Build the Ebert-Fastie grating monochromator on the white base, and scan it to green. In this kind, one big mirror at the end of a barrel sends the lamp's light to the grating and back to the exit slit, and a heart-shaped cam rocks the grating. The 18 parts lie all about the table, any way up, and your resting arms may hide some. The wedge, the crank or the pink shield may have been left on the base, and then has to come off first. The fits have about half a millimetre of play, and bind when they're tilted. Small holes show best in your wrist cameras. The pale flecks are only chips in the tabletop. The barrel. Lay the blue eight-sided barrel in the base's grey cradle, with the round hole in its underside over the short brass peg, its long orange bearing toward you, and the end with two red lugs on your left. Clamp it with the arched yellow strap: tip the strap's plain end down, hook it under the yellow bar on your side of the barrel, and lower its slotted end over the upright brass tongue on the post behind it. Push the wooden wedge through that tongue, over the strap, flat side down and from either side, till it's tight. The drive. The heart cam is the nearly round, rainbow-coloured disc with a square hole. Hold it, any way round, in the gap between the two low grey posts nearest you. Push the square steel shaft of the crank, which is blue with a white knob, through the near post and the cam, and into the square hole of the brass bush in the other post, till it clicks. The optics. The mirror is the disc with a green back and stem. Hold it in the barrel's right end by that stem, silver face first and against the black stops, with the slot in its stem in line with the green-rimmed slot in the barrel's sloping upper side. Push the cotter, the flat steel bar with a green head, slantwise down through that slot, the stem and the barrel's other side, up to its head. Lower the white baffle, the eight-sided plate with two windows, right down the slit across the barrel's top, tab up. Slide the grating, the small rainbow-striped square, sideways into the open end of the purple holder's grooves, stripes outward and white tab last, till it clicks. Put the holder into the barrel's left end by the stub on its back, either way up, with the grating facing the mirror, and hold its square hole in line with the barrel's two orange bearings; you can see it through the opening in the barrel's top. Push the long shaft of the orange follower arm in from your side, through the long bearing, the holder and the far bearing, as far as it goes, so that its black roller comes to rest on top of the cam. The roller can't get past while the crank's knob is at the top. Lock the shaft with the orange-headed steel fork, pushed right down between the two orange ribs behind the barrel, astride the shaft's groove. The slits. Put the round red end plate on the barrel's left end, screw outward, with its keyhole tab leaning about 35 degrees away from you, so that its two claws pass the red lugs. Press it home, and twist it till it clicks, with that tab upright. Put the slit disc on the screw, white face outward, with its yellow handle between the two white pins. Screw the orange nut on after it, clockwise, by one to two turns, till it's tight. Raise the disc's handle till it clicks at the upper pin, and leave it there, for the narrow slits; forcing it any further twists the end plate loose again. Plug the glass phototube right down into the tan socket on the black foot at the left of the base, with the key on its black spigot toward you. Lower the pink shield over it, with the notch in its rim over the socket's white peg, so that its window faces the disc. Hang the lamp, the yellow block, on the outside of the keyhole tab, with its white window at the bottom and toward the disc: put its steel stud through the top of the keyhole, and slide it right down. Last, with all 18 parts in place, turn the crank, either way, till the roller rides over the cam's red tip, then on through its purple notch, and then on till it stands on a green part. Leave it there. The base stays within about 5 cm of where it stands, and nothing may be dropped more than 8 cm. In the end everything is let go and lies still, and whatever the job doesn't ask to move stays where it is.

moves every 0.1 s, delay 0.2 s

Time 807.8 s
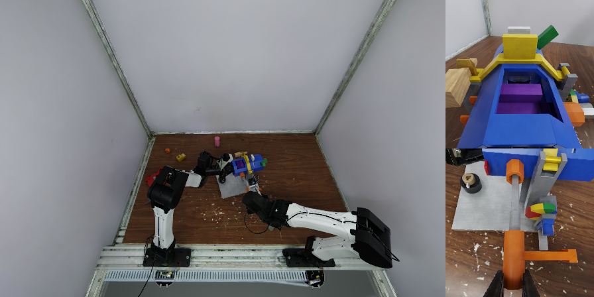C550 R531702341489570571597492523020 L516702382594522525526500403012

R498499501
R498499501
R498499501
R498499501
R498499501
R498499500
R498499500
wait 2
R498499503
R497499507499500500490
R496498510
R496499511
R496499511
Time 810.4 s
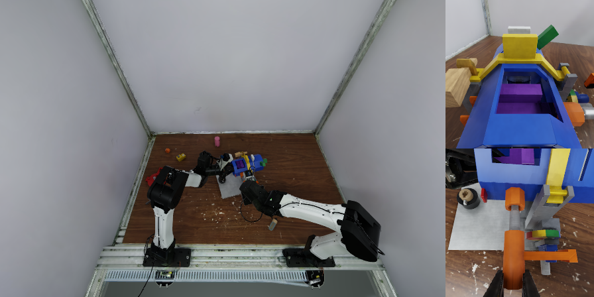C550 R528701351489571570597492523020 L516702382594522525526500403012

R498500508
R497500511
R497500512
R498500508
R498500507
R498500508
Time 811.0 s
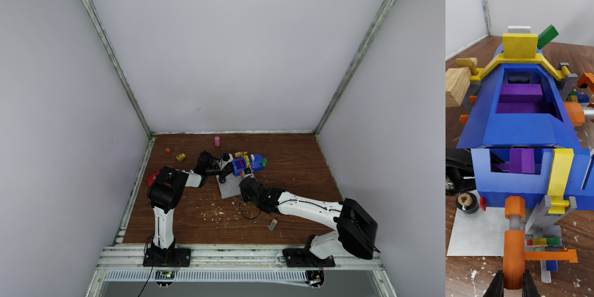C550 R527701353489571570597492523020 L516702382594523525526500403012

R498500508
R497500509
R497500509
R497500509
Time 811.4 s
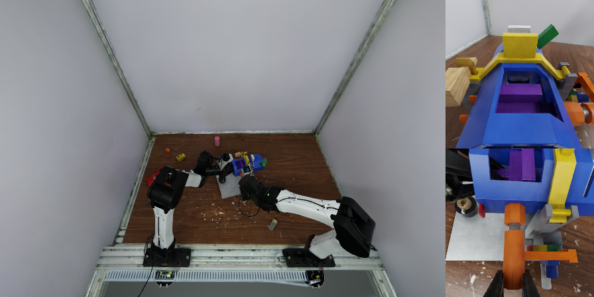C550 R526701356489571570597492523020 L516702382594523525526499403012

R498500506
R499500503
R499500503
R499500503
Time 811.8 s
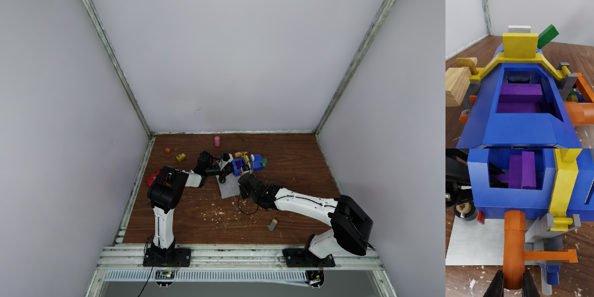C550 R526701357489571569597492523020 L516702382594523525526500403012

R499500503
R499500503
R499500503
R499500503
R499500503
R499500503
R499500503
R499500503
R499500503
R500500501501500500514 L500499500500500500514
R500500500500500500510 L500499500500500500510
R502500497499500500507 L500500500500500500508
R502501492498499500500 L499503501
R501500492 L498505501498498502500
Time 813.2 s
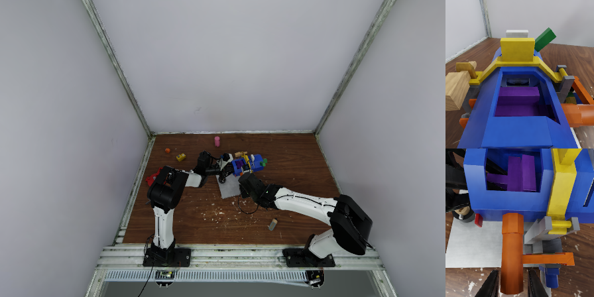C550 R526701358489571570597492523030 L517701382595521524524501403022

R501501493 L498506502497498502500
R501500494 L498506502497498502500
R500500494 L498506501497498502500
R500500495499499500500 L498507501497498502500
R499500495 L498507502497498502500
R499500495 L498507502497498502500
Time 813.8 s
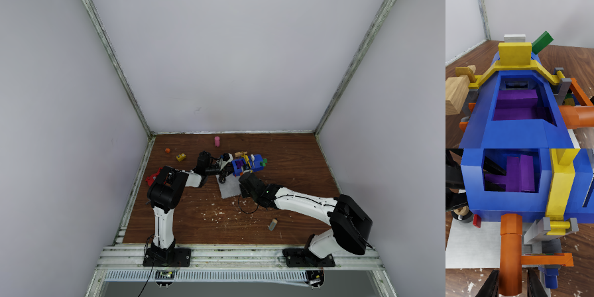C550 R526701358489571570597492523030 L517700382595520523523502403021

R499500495 L498508501496497502500
R499500495 L499508501496497503500
R499500495 L498508501496497503500
R499500495 L497509502496497503500
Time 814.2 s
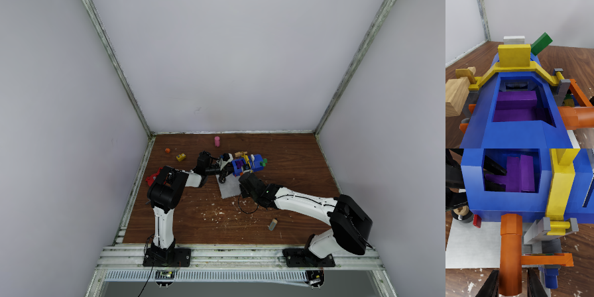C550 R526701358489571570597492523030 L517700382595519523523503403021

R500500496 L497509502496497503500
R501500497 L497509502496497503500
R501500497 L498509502496497503500
R501500497 L498509502496497503500
R501500497 L498509502496497503500
R501500498 L497509502496497503500
R501499498 L497509502496497503500
R501499499 L498507502497498502500
L498507501497498502500
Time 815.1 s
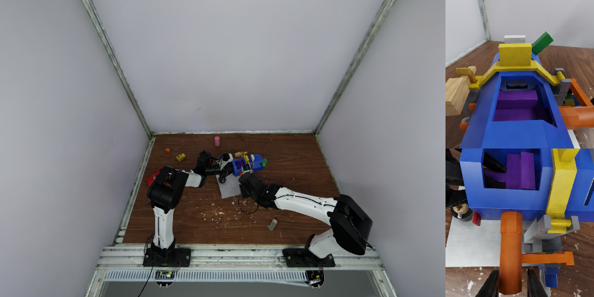C550 R527702358489572569597492523030 L517700382595520523524502403021

R500498499 L498506501497498502500
R500498499 L498506501497498502500
R501498499 L499506501497498502500
R500498499 L499506501497498502500
R500498499 L498506501497498502500
R500498499 L498506502497498502500
R500498499 L498506502498498502500
R500498499 L499505501498498502500
R500498499 L499505501498498502500
L498505501498498502500
L498505501497498502500
L498505501497498502500
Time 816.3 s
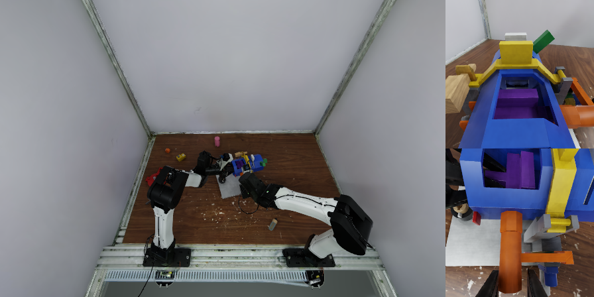C550 R527701358489572569597492523030 L517701382595520524524501403021

L498505501498498502500
L498505501498498502500
L498505501498498502500
R502494493 L489503499498498501500
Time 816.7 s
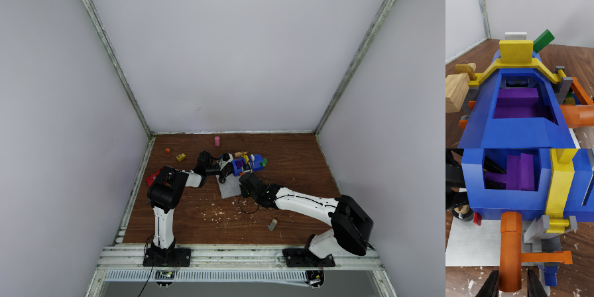C550 R527701358489572569597493523030 L517701382595521524524501403021

R503487486 L480500497498498501500
R504481480 L472499493
R506479479 L468497490
R520476486499503498500 L464491494499499503500
R532473494497504497500 L461487497499499504500
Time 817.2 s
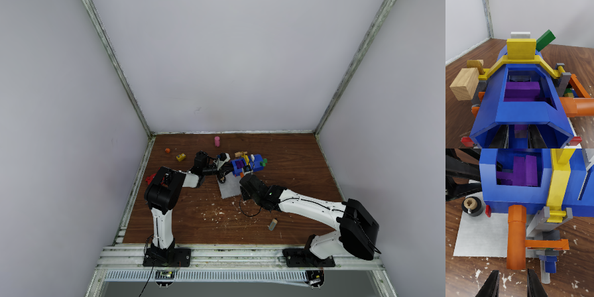C550 R526697353487572568597494525030 L512700382594520526526501403021

R542475503496505497500 L468480506499498505500
R546481508494504497500 L478476512498497506500
R546489508493502496500 L488474518498496506500
R530496503493499496500 L493484511497497505500
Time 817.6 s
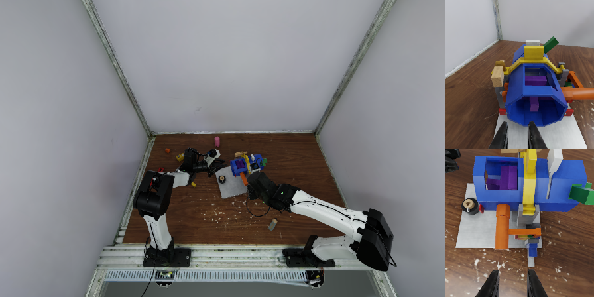C550 R535688351489572568598495521030 L500692384593521530530504405021

R527495501494497497500 L495485512497495506500
R530492502494497499500 L495484515496493508500
R537489503494498500500 L495474522497491509500
R528490502496498500500 L495479516498493507500
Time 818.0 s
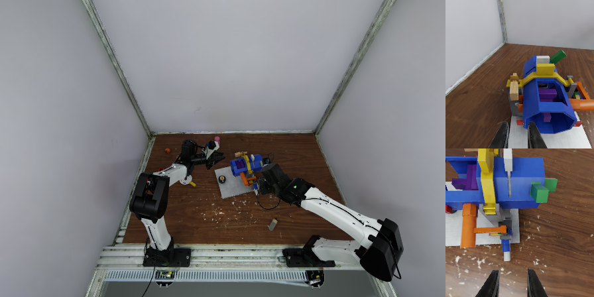C550 R547685353493576564598494518030 L499683389592524532532507405021

R525490498497496500500 L497480512497493508500
R527492496496495501500 L499482510495493509500
R536489496496497501500 L500475514495492511500
R527491497498497501500 L501483509496494509500
